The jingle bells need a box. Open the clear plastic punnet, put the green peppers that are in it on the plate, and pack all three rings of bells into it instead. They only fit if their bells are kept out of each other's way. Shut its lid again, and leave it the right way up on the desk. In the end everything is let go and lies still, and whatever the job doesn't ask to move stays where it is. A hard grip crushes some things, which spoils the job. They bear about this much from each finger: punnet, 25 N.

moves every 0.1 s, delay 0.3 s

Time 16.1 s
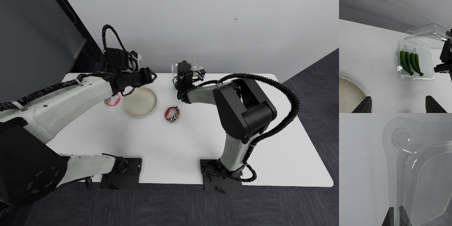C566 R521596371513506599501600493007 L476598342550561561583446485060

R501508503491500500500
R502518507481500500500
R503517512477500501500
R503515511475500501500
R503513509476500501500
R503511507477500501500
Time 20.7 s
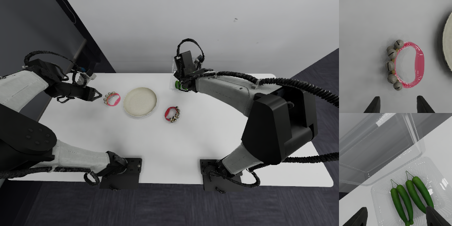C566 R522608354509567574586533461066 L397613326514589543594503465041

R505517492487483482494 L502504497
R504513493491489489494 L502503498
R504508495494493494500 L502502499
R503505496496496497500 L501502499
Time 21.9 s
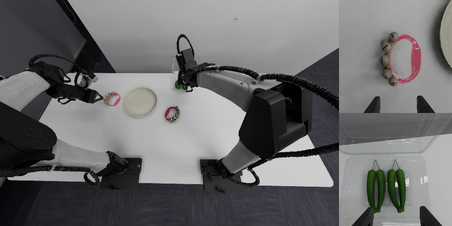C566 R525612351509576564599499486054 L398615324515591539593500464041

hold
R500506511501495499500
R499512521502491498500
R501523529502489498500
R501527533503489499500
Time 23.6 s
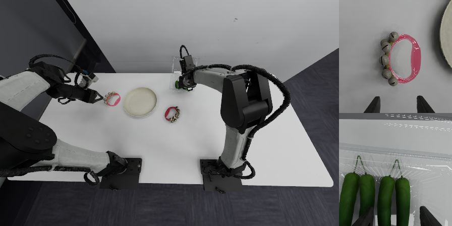C566 R527633360503586550600497498054 L398615324515591538593500464041

R500512496490501501500
R500511499492501502500
R500509498494501502500
R500507495495501501500
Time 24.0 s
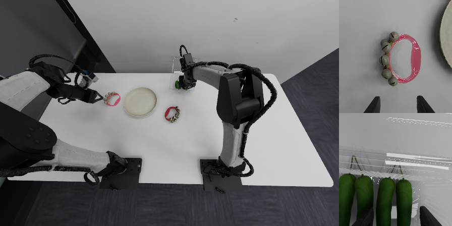C566 R527636361502590543600498499054 L398615324515591538593500464041

R500507493496501501500
R500506494497501500500
R500506495497501500500
R500506496497501500500
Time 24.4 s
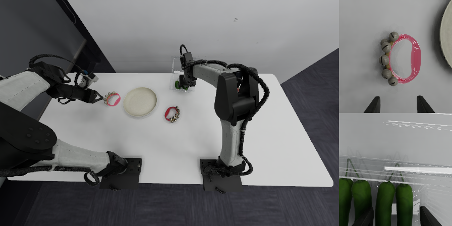C566 R527637362501592539600499499054 L398615324515591538593500464041

R499505496498501500495
R499504497498501501495
R499502498499501501494
R499501498500501500494
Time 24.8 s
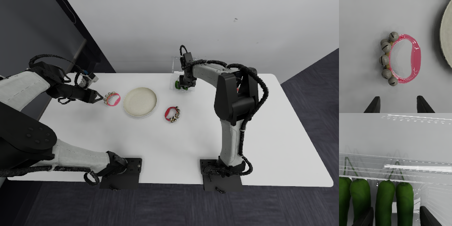C566 R527638361502593538600499499052 L398615324515591538593500464041

R500501499500501500494
R500501499500500500494
R500501499500500500494
R500501499500500500494
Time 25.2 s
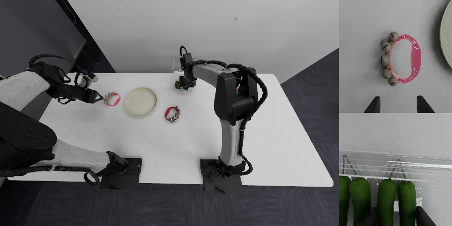C566 R527638361501593537600499498045 L398615324515591538593500464041

R500501499500500500495
R500501499500500500507
hold
hold
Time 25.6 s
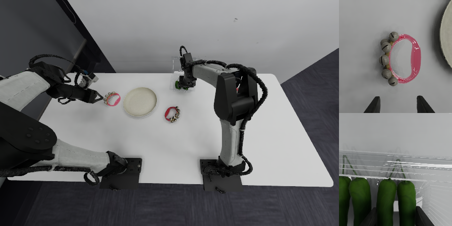C566 R527638361501593537600500498042 L398615324515591538593500464041

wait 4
R499493506507500499500
R499485513514500499500
R500480513518501498500
R501474515520501497500
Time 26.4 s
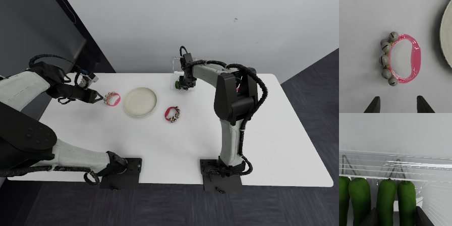C566 R527638361501593538600500497042 L398615324515591538593500464041

R501470514521501496500
R502467513522501495500
R502459513521501495500
R501452513519500495500
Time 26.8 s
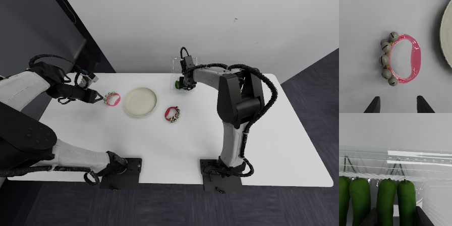C566 R527638361502588547600500497042 L398615324515591538593500464041

R500443512517499496500
R499434511517499497500
R489427502514496498500
R481426491511493499500
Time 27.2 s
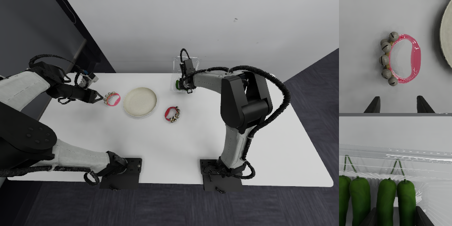C566 R528636360506584555600496496042 L398615324515591538593500464041

R459445476505486499500
R443465466501480498500
R432483459497476497500
R429494456495474497500
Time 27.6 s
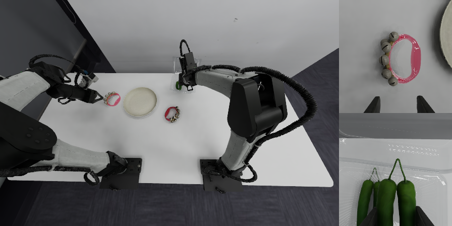C566 R524621359503579562600496499042 L398615324515591538593500464041

R428495459494474498500
R428495464494474498500
R425495469494474498500
R422498473495474498500
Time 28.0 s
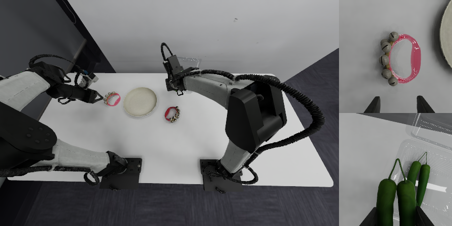C566 R502620346491581557597495523042 L398615324515591538593500464041

R423503471493474497500
R425506468492474496500
R425504470493474497500
R426502470493474498500
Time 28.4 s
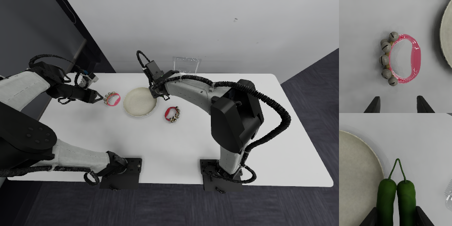C566 R478621336478585548588496547042 L398615324515591538593500464041

R435505478496478500500
R445508484498481501500
R466517491500488501500
R477523497501493502500
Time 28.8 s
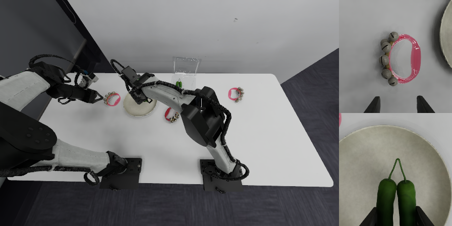C566 R453624328469588536574499567042 L398615324515591538593500464041

R490525499501496500500
R494526500501497500500
R494519500501497501500
R492509501502497502500
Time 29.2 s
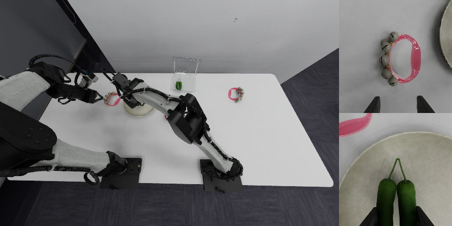C566 R443631324467589530567500574042 L398615324515591538593500464041

R489500503503497503500
R491500502503497503500
R491500502502497502514
R492500502502497502513
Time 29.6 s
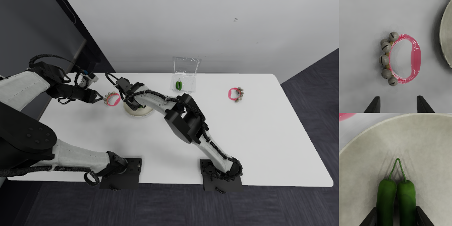C566 R444637323468590529567500574042 L398615324515591538593500464041

R493500501502497502507
R493497501502497502500
R494496501
R496497500
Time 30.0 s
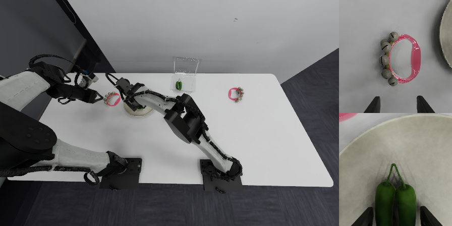C566 R443638324467590530566499575055 L398615324515591538593500464041

R498497500
R499497501
R499498501
R499498501
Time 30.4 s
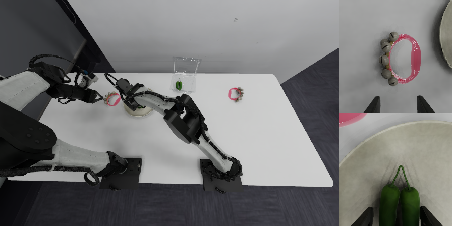C566 R442638324465589530565499576055 L398615324515591538593500464041

R499498501
R499498501
R499498501
R500498501
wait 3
R505490497499501498500
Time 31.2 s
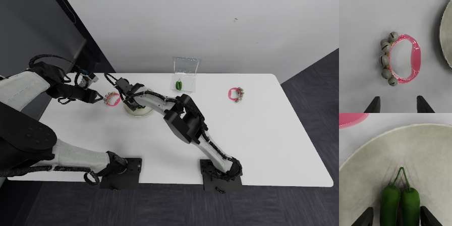C566 R442637324465589530564499576055 L398615324515591538593500464041

R509481494498501497500
R511464496499502498500
R513450498500503499500
R530445510503513502500
R546442522506523505500
R568449529508531505500
R580457542510536505500
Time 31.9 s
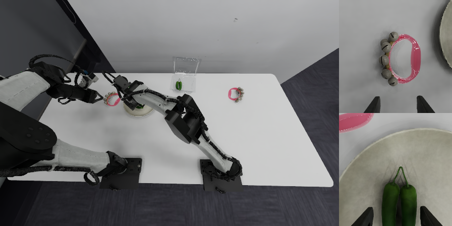C566 R442632324466589530565500576055 L398615324515591538593500464041

R585466546510538505500
R584471545511539504500
R582471541511538504500
R581469538513537505500
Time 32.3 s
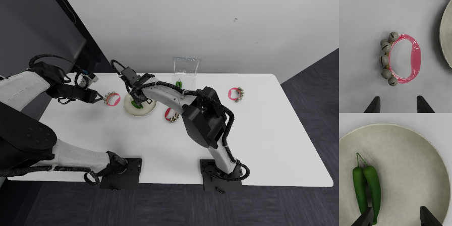C566 R460623329473588540581498559055 L398615324515591538593500464041

R582467537513536505500
R584468536514536504500
R576470532513533503500
R568473526511529502500
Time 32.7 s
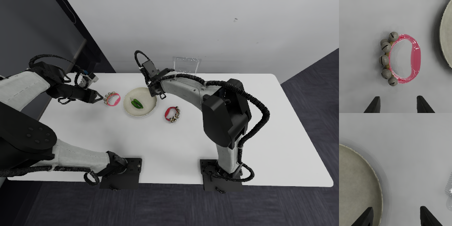C566 R484621341488585551596496528055 L398615324515591538593500464041

R552476517509522502500
R541478511507516501500
R528479504506511501500
R520480501506508501500
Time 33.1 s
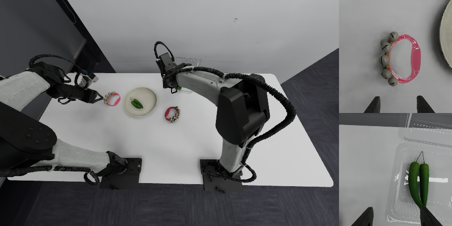C566 R504618351503581559600497499055 L398615324515591538593500464041

R516480499506506500500
R515480499505506500500
R515480499505506500500
R514479499505506500500
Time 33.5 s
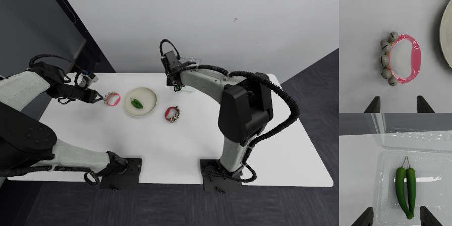C566 R509618353506580560600498492055 L398615324515591538593500464041

R513482499505505500500
R510488500503503500500
R506497500
R502503500
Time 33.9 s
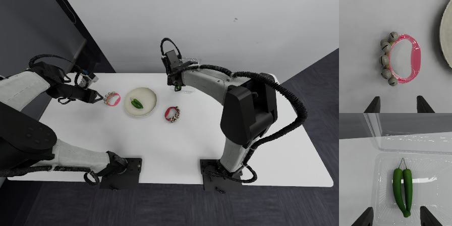C566 R511615353508578562599498489055 L398615324515591538593500464041

R499504499
R498504499
R498503500
R498503500
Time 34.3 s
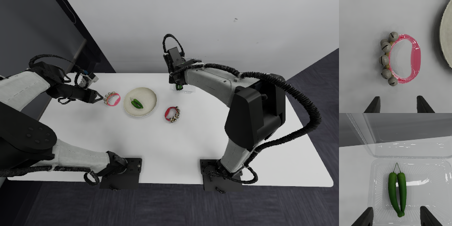C566 R513612353509577564599499487055 L398615324515591538593500464041

R498503500
R498503500
R499503500
R499503500
R499503500
R499503500
R499503500
R499503500
R499502500
R499502500
R499502500
R498510509501496499500
R497517519502493499500
R500530524501492498500
R504540525499492498500
R505542515497495499500
R502541506495497500500
R500534499493498500500
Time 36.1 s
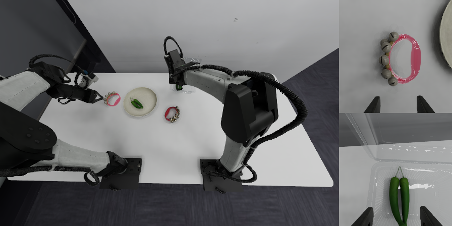C566 R514619358508577564600497492055 L398615324515591538593500464041

R500529496491498500500
R501522496489498501500
R502516497488499502500
R502510499487499502500
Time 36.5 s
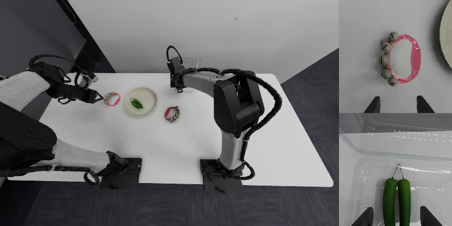C566 R514631359507580559600496494055 L398615324515591538593500464041

R502510497487499501500
R502512494486499501500
R503514492485500500500
R504514491485500500500
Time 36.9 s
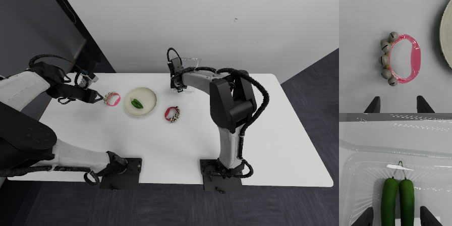C566 R514634361505584554600498495055 L398615324515591538593500464041

R505513492486500501500
R505511494488501501500
R504510497490501501500
R503507497492501501500
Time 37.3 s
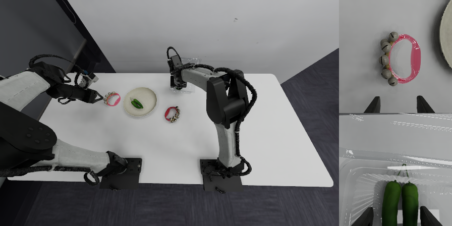C566 R514636361503589546600498496055 L398615324515591538593500464041

R503506494493501500500
R504505492494501500500
R504505493494501500500
R503504494495501500500
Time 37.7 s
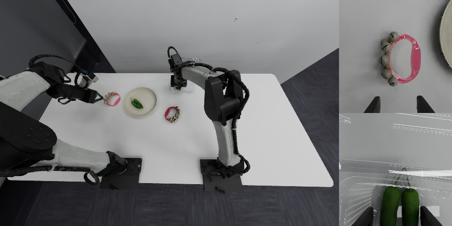C566 R514638363502591542600499496055 L398615324515591538593500464041

R503504494495501500500
R503504495496501500495
R503503496497501500495
R502502498498501500494
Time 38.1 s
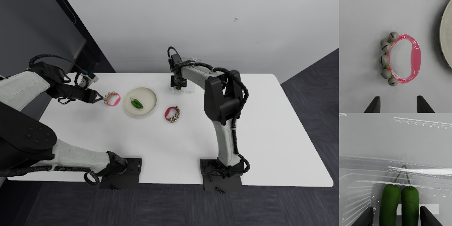C566 R514638362502592540600499496055 L398615324515591538593500464041

R500500500499500500494
R499499501500500500494
R499499500501500500494
R500500500501500500494
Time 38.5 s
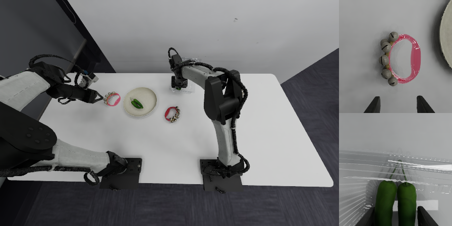C566 R515639361503593536600499495047 L398615324515591538593500464041

R500500500501500500494
R500500500501500500495
R500500500501500500507
hold
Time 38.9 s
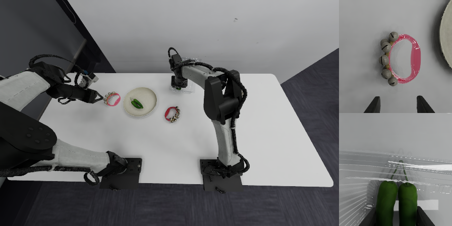C566 R515639361503593536600499495043 L398615324515591538593500464041

hold
hold
hold
hold
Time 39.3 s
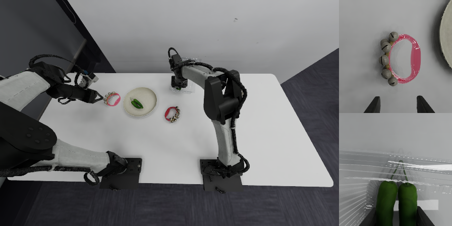C566 R515639361503593536600499495042 L398615324515591538593500464041

hold
hold
hold
R500492504506500499500
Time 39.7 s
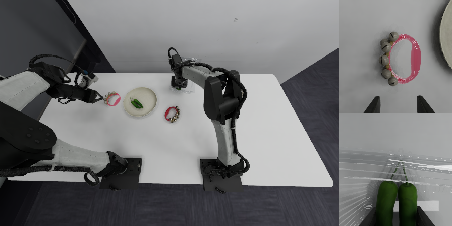C566 R515639361503593537600499495042 L398615324515591538593500464041

R499485510513500498500
R499480512516500497500
R499475513518501497500
R498471513520500496500
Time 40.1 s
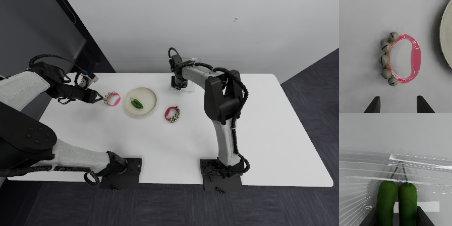C566 R515639361502592539600500495043 L398615324515591538593500464041

R497468513521500496500
R497461514520500496500
R496455514519499496500
R496446513518498496500
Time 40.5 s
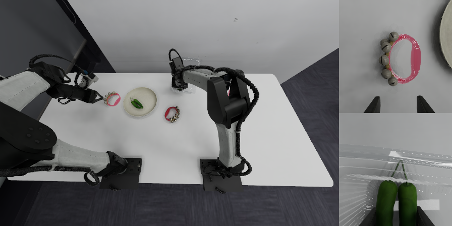C566 R516638361506586550600497493043 L398615324515591538593500464041

R495439511517498497500
R489431502514495499500
R485428491510493500500
R469445470504483499500
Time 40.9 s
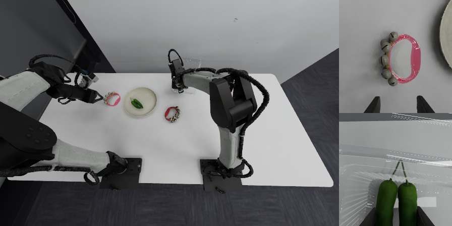C566 R517634361509582557600494493043 L398615324515591538593500464041

R457465451499475498500
R446487437493468496500
R441498432490465496500
R434501444489464497500
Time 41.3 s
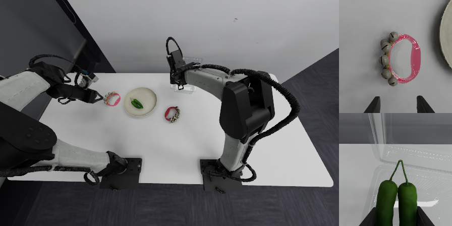C566 R512617357504577564600495500043 L398615324515591538593500464041

R429500454490463497500
R423500473491464498500
R417503488491465499500
R419511496491467498500
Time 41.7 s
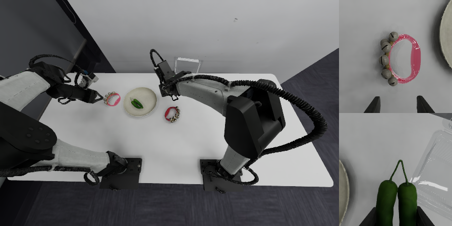C566 R494620337488584553594493533043 L398615324515591538593500464041

R427516495490469497500
R438517497493474499500
R446517499496478500500
R463523499498485501500
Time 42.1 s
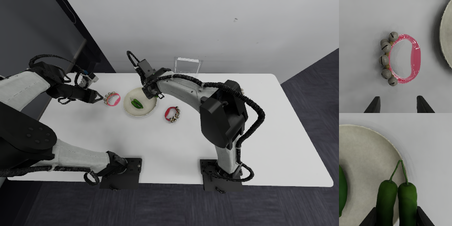C566 R469621335473587541580497561043 L398615324515591538593500464041

R474528500500491502500
R487532495499494500500
R490532495499495500500
R490525496500495500500
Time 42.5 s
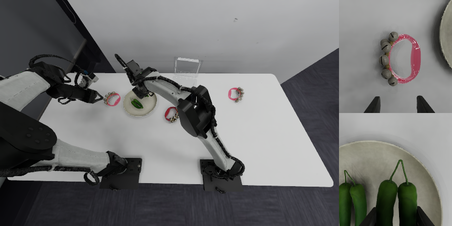C566 R454628337466588533569499573043 L398615324515591538593500464041

R488516497500495501500
R487508499501495502500
R487504499502495503500
R487503500502495503514
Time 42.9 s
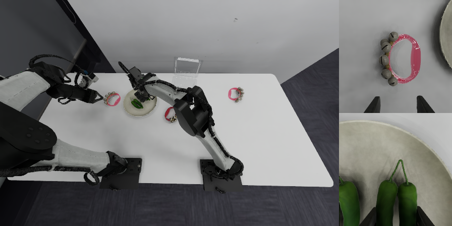C566 R455636336468590531568499573043 L398615324515591538593500464041

R487504499501495503513
R489503499501496502507
R492502499
R495498501
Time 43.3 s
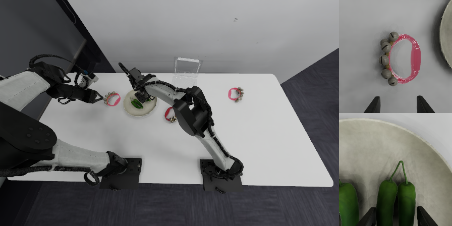C566 R454636336467589531567499574052 L398615324515591538593500464041

R496495502
R498495503
R499496502
R500497501
